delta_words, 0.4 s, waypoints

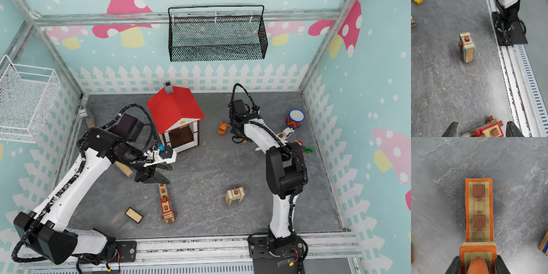R 193 921 566, 25 88 40, 86 -1 -51, 31. L -107 723 289, 74 65 -17, -9 -15 -98, 43. Camera 986, 1 86 51, 100 -2 0

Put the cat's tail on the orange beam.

R right 2 down 3 away 3 tipright 1 close 31 L ccw 1
